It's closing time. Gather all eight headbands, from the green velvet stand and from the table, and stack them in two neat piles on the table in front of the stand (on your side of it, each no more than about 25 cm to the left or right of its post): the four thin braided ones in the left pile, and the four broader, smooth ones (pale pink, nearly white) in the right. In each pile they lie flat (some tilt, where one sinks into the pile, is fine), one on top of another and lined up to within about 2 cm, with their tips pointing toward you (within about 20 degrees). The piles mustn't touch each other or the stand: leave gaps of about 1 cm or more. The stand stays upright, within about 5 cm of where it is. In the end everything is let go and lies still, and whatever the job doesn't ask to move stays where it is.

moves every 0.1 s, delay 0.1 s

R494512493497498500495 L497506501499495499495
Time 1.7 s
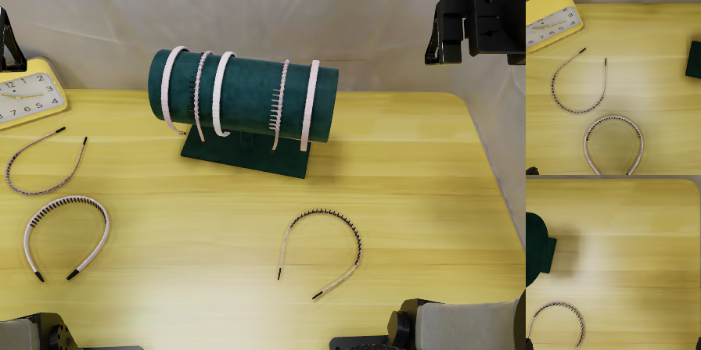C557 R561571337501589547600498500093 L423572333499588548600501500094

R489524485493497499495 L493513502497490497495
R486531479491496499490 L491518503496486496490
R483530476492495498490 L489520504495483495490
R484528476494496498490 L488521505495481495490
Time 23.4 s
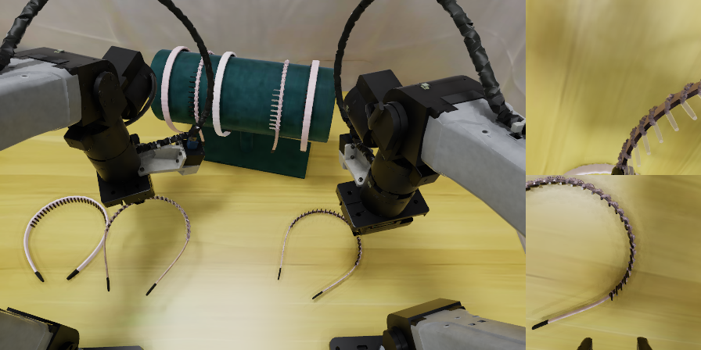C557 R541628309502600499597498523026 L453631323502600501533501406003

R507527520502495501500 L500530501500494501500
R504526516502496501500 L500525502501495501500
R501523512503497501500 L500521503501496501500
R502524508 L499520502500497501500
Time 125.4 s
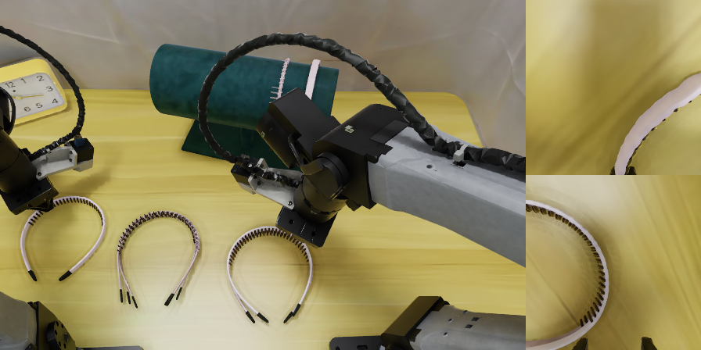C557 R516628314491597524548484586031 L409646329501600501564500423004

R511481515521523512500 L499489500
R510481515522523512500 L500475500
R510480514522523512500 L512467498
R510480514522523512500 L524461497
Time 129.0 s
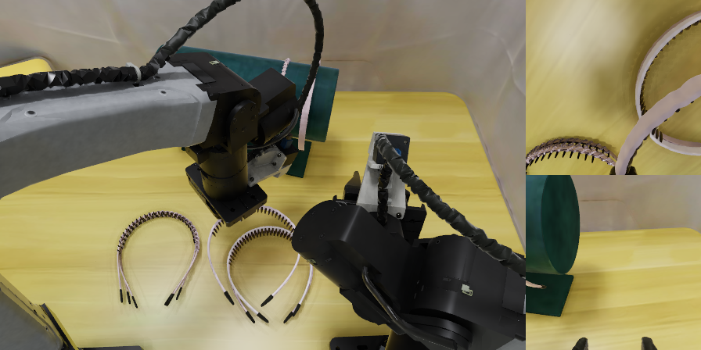C557 R538605319519535592598492483031 L489627314500600501560500420005

R504489502509506505500 L512488499
R503488502509506505500 L512488499
R503489502509506505500 L512488499
R503490502508506504500 L508488499
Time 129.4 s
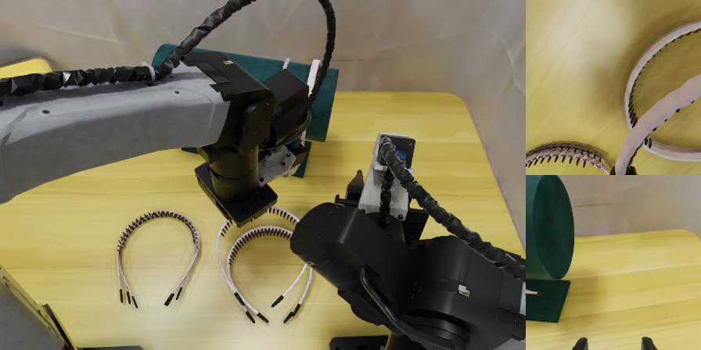C557 R539604319521533592598494480031 L493627314500600501560500420005

R502490502507505503500 L505489499
R502491502506504502500 L503489500
R502491502506503502500 L503489500
R502490502506503502500 L503489500
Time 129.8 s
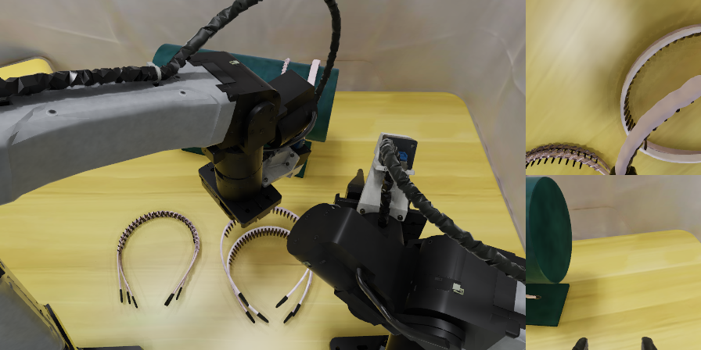C557 R539604319522532592598496478031 L494626314500600501561500420005

R501491501505503502500 L503489500
R500493501504502502500 L503491500
R499496501503501502500 L501493500
R500497501 L500495500
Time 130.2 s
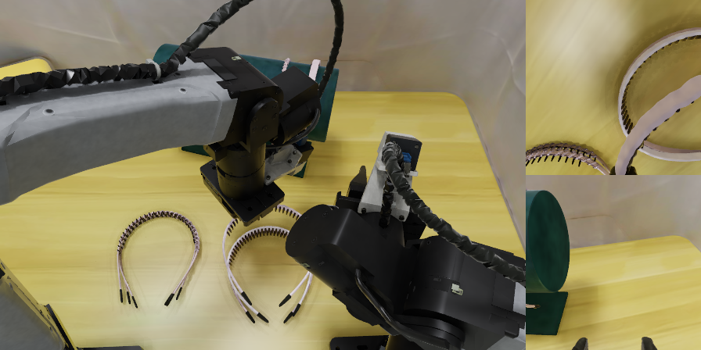C557 R540602319524528593597497476031 L494625314500600501561501421005

L500496501
L500496501
L501496501
L500497501
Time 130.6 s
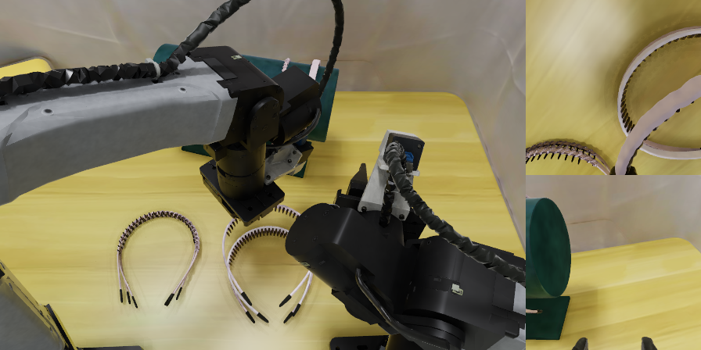C557 R540602319524527593597499475031 L494624314500600501561501421005

L500498501
hold
hold
hold
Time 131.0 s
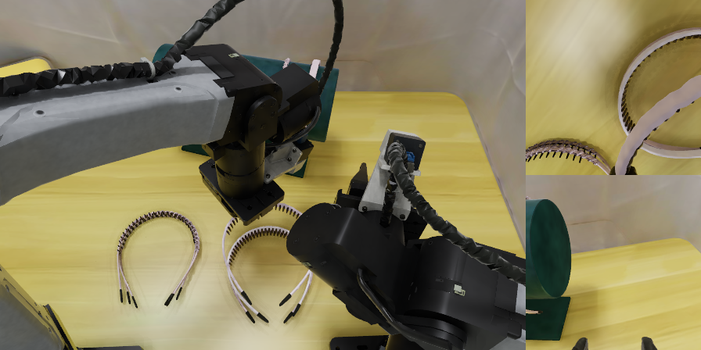C557 R540601319524527593597500475031 L494624314501600502561501421005

hold
hold
L500513499500496500500
L500524498500492501500
L499525498499492501500
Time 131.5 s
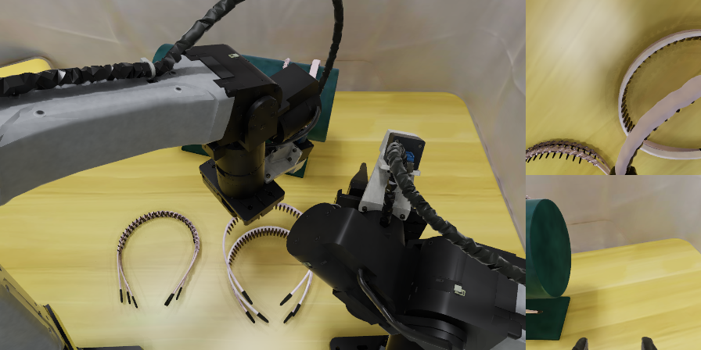C557 R540601319524527593597499475031 L494624314501600502562501422005

L499528497499491501500
L501528499500492501500
L500530498499492501500
L500529498499494502500
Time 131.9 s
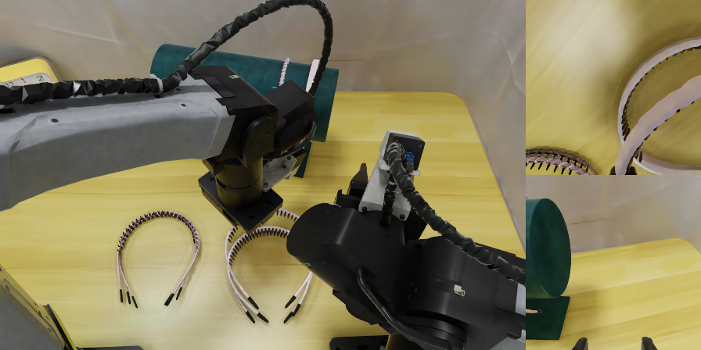C557 R540601319524527593597499475031 L494630313501600503568501427005

L500527499499496502500
L500524499499498502500
L499521498
L499520498
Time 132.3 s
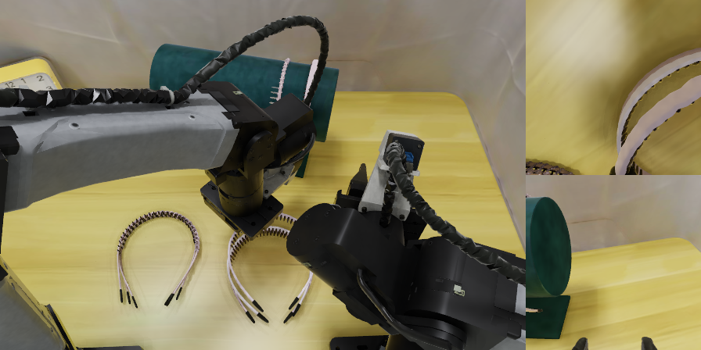C557 R540602319524527593597499476031 L494634313501600503571501429005

L498521498498499502500
L497523497498499503500
L497522497497499503500
L497519497497499503500
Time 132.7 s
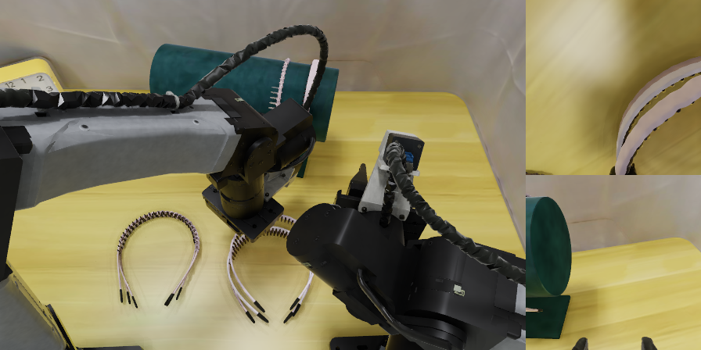C557 R540602319524527593597499476031 L495637313502600504571501430005

L497516497498499502500
L496514496498499502500
L496513496498500502500
L496512496498500502500
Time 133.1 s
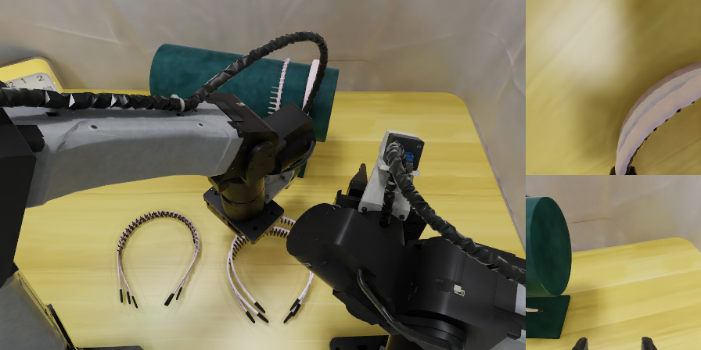C557 R540602319524527593597499476031 L495638314502600504571502430005

L497511496498500502500
L496510496498500503500
L498507497
L499504499
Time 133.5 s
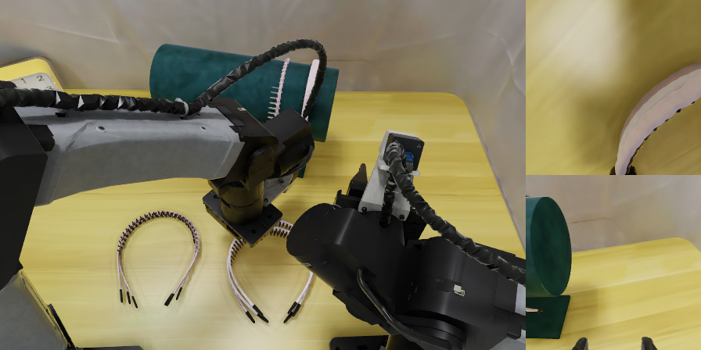C557 R540602319524527593597499476031 L494640313500600503571502430005

hold
hold
hold
L499500500500500500522
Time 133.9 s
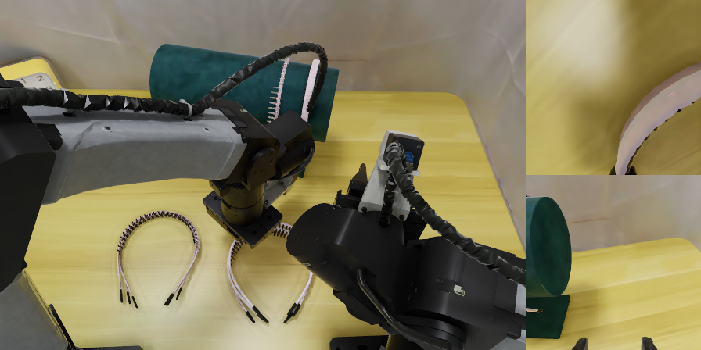C557 R540602319524527593597499476031 L494641313500600502571502430005

L499500500500500500522
L499485499500501500514
L498470500501501499500
L498466500
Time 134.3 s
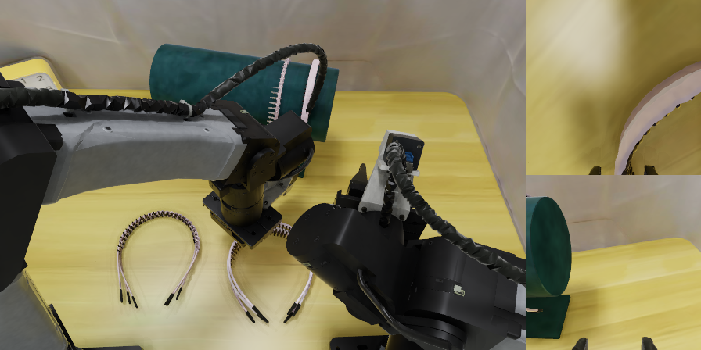C557 R540602319524527593597499476031 L494641312499600501571502430026

L497460502506506495500
L493459502509510493500
L488461502512515492500
L484466501514518492500
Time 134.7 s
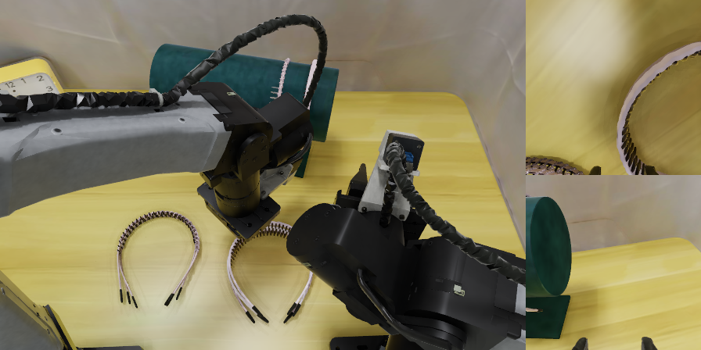C557 R540602319524527593597499476031 L493631313503600507568503427026

L482471502515520492500
L484473506516521491500
L487472509518521489500
L490471509519522489500
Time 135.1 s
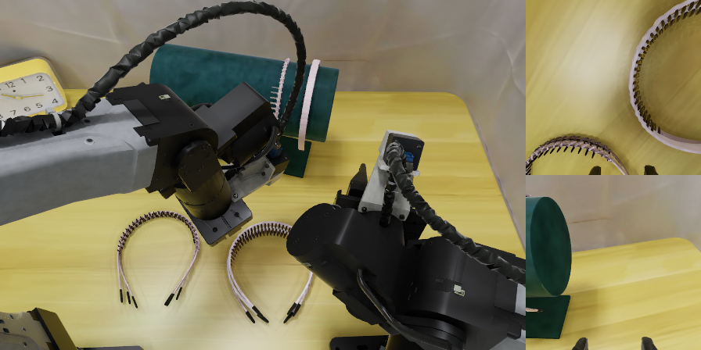C557 R540602319524527593597499476031 L486624311513598517555508417026

L491470509519523488500
L493470508518523488500
L493470507518524488500
L495470505518525488500
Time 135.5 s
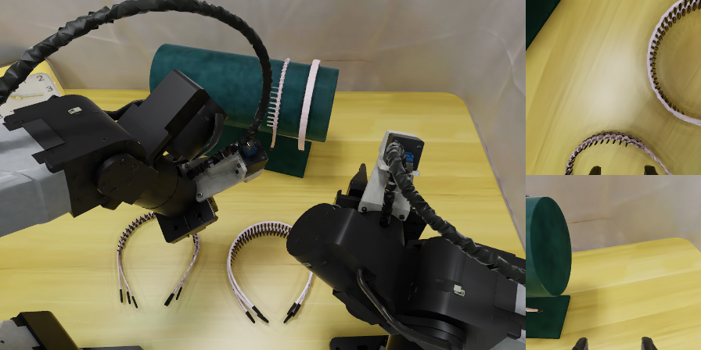C557 R540602319524527593597499476031 L481617313524593529542517411026

L496469504518525487500
L497469503519526487500
L498468502519526487500
L499468501519527487500
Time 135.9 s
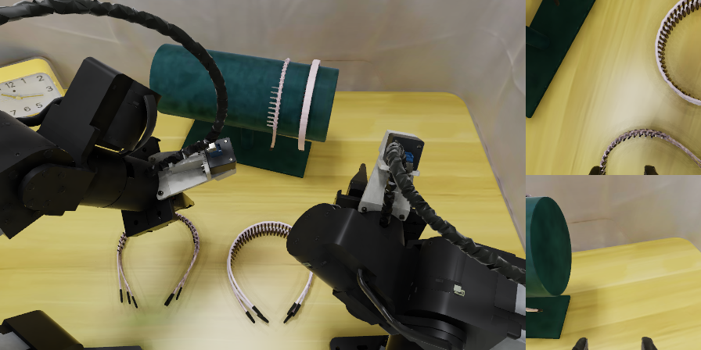C557 R540602319524527593597499476031 L475610315539584537526529408026

R486500505 L500468500519527487500
R471500509 L501470499518526488500
R466499512 L505474497516524489500
R459492514502500504500 L505474496516524489500
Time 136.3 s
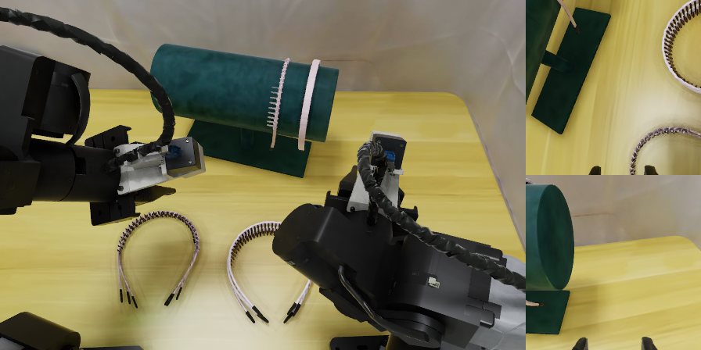C557 R536605321525529592597492476031 L471604317553575540513539409026

R460486514504501509500 L504474495515523490500
R460484514505501510500 L502473494515521490500
R471486510505501508500 L506476493512518491500
R477488508505502507500 L507476494511516492500
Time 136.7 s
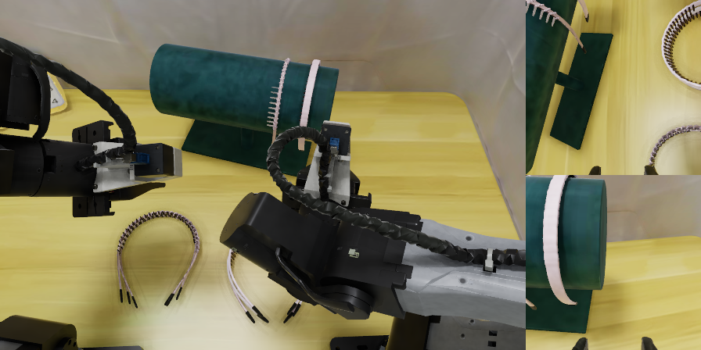C557 R525605325525530592597491477031 L469601317563568538503547412026

R480488507504502506500 L507475496511514492500
R479488508504501505500 L504475497511512492500
R481489507504501504500 L504476497510511492500
R484489506504501504500 L504477497509510493500
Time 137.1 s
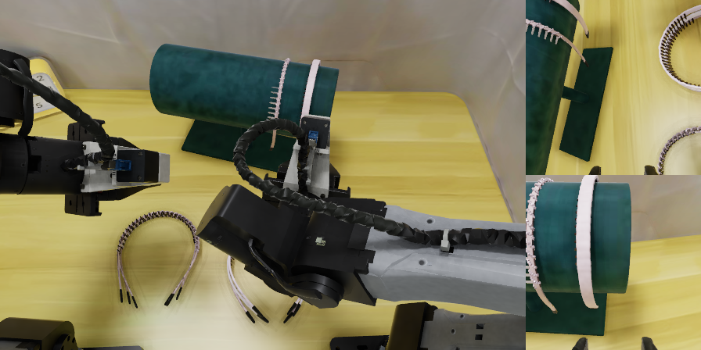C557 R520605326524530592597494476031 L468599317569563536497552415026

R484489506504501503500 L505478497509510493500
R485489505504501503500 L505478497509509494500
R486489505504501503500 L504479497508508494500
R486490505504501503500 L504479497508507494500
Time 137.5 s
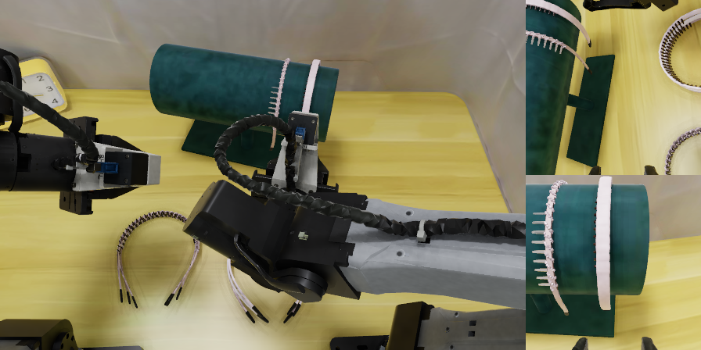C557 R516605328524530592597495477031 L468597317572561534493555417026

R489490505504501503500 L504480498507506494500
R491490504504501503500 L504482497506505494500
R493490503503501503500 L505482498505505494500
R494490502503501502500 L505483498505504495500
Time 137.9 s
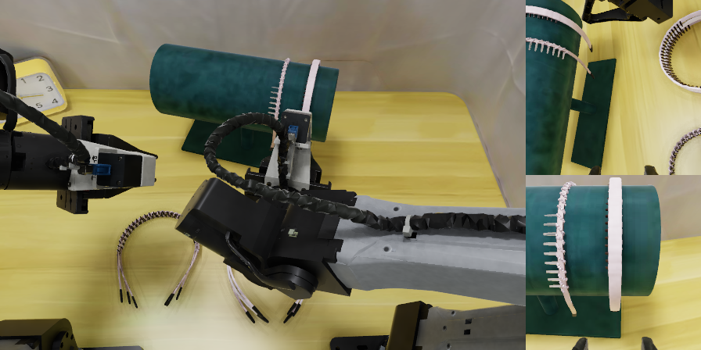C557 R515605328524530592597496477031 L468596316574559533491557418026

R495490502503501502500 L505483498505503495500
R495491502503501501500 L504486498504503496500
R497493501 L502490498503502497500
R498496501 L501494499
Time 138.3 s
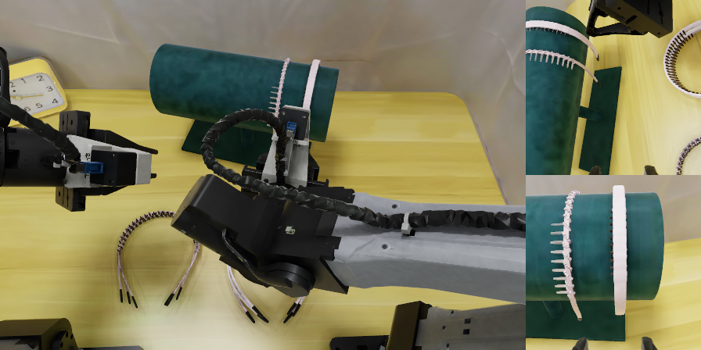C557 R513603329524529593597498476031 L469593316576555533491560420026

R500498500
hold
hold
hold
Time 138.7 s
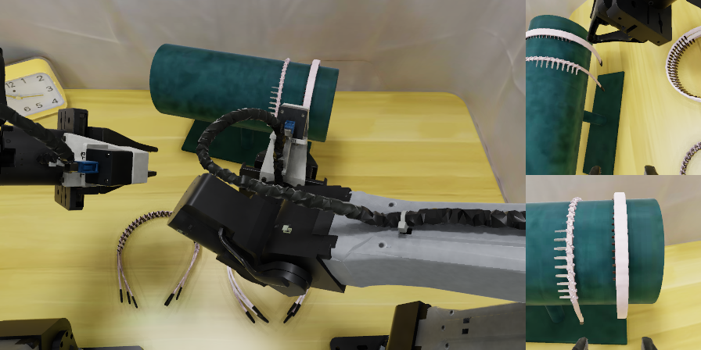C557 R513602329524528593597498475031 L469592316578554533491560421026

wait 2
R505502511499500499500
R509503519499501498500
R510504523
R508507521
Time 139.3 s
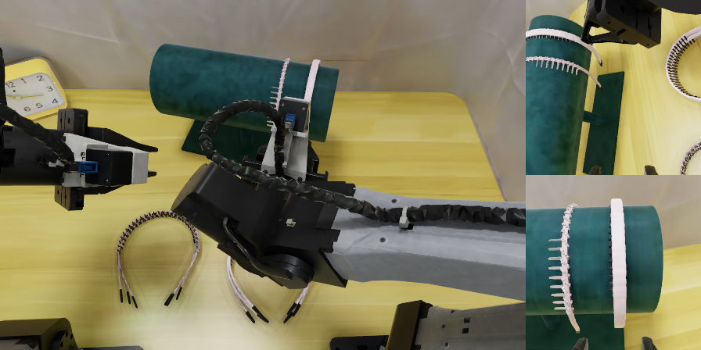C557 R515602332527527593596496473031 L469592316578554533491560421026

R502506518499496500500
R500505516499496501500
R498504511499496502500
R498504510499496502500
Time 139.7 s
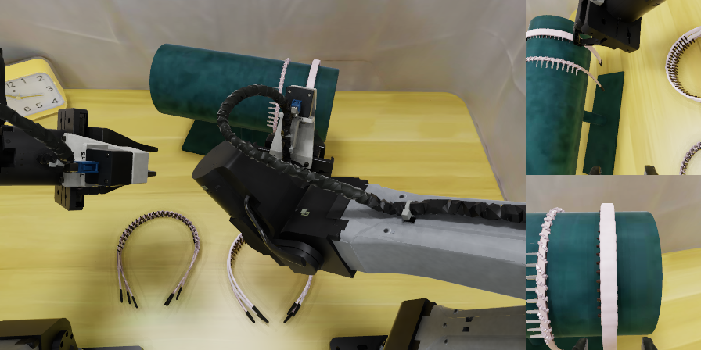C557 R517603337529527592596494472031 L469592316578554533491560421026

R499506509499496501500
R501508510499497501500
R501509510499497501500
R500509510499497501500
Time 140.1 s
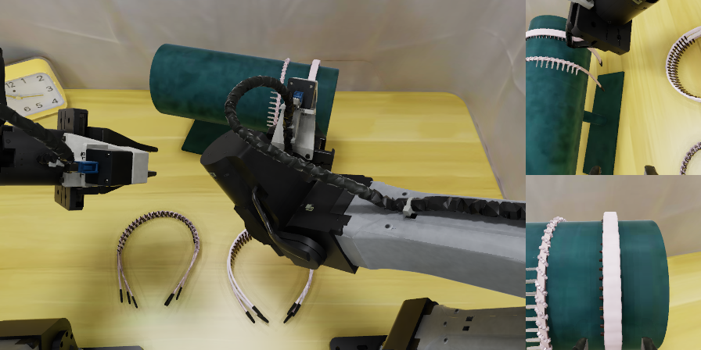C557 R518602340528526592596495473031 L469592316578554533491561421026

R499509507499497501500
R498508504499497501500
R499508502499497501500
R499508501498497501500
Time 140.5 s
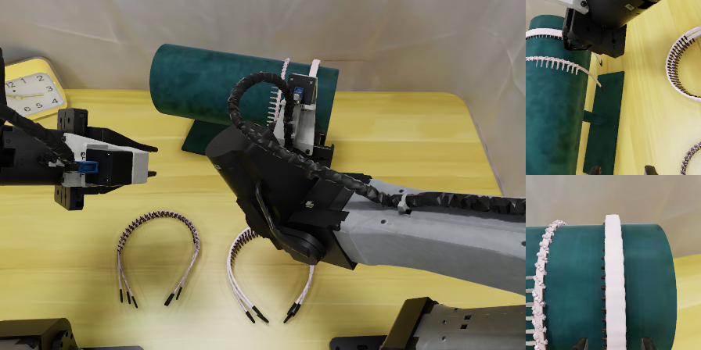C557 R518603342527526593596496473031 L469592316577554533491561421026

R500508501498497500500
R500508501498498500500
R500507501
R499503501
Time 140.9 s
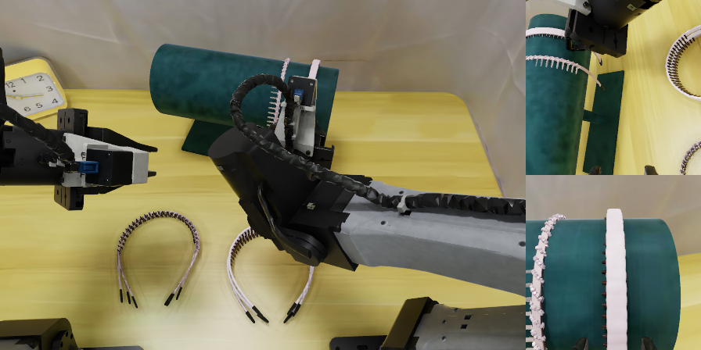C557 R518604342526527593596495474031 L469592316577554533491560421026

R500502500
hold
hold
hold
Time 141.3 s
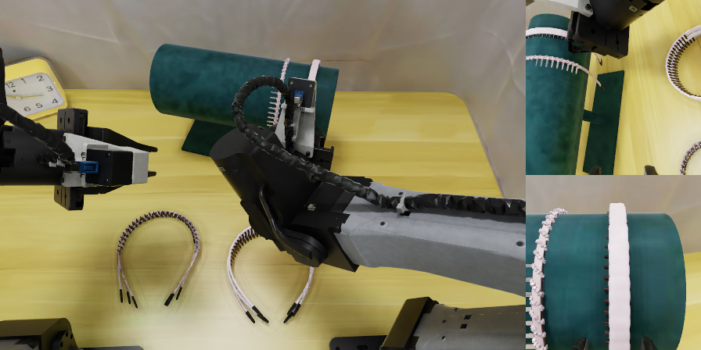C557 R518605342525528593597495475031 L469592316577554533491560421026

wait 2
R500499500500500500495
R500499500500500500495
R500499500500500500490
R500499500500500500490
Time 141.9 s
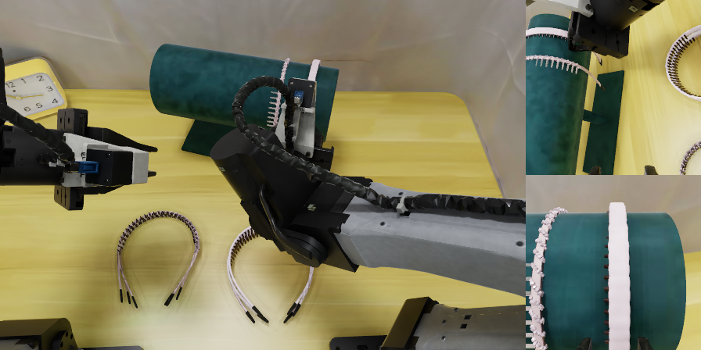C557 R518605342525528593597495475025 L469592316577554533491560421026

R500499500500500500490
R500499500500500500491
R500499500500500500492
R500499500500500500494
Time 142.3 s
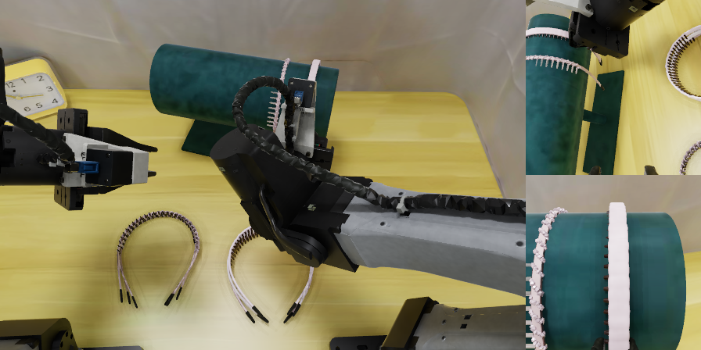C557 R518605342525528593597495475011 L469592316577554533491560421026

R501498498500500500495 L515500501
R501497496500500500495 L530500501
R502496496500500500495 L533500502
R513496493500500501495 L533503506499496499500
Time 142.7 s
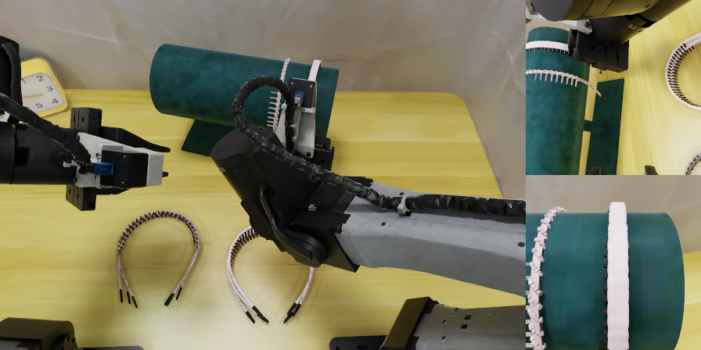C557 R518605342525528593597495475005 L475591314578554530488561422026

R525496491501500501495 L533505512499493499500
R526497491 L530505511499494499500
R531499491500500499505 L517504512500494499500
R533499492 L505503514500493499500
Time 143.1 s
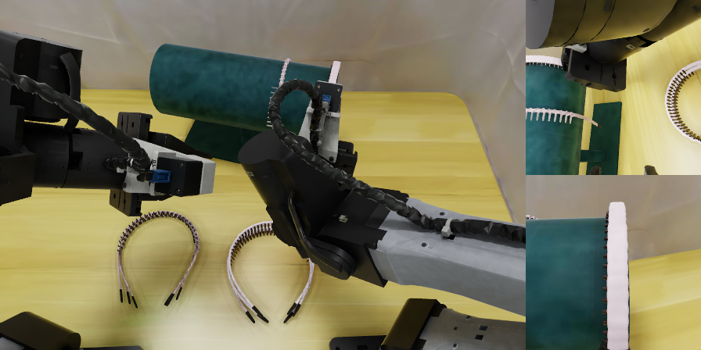C557 R525603339526527593596497474005 L486591313579554529487560421026

R527501493 L501505511500495500500
R526496489497495499500 L501506506
R524492486494492500500 L501506505
R519495488494493500500 L501506504
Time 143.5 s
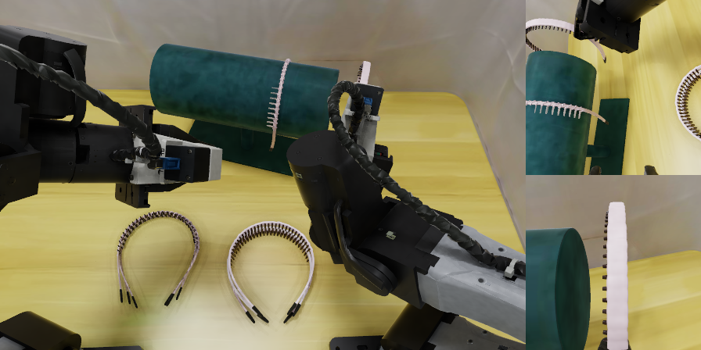C557 R536601337526527593596499473006 L486591316578554533492560421026

R514491484491489501500 L501505503
R508489482487485501500 L501504501
R509482481487485503500
R506471477489483507500
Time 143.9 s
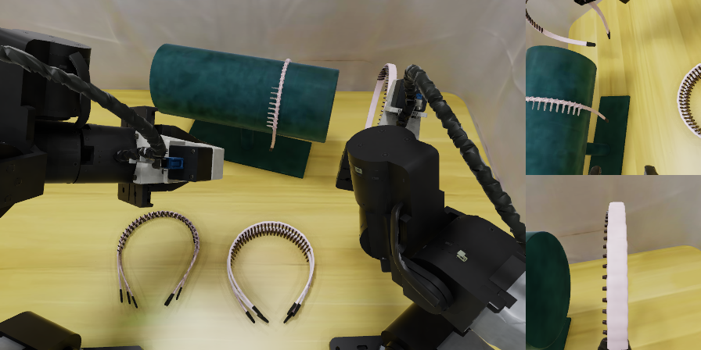C557 R544596332520533592598502479006 L486592317577554534492560421026

R502474474486480507500
R497486477485481505500
R489486471485478507500
R480486466484475509500
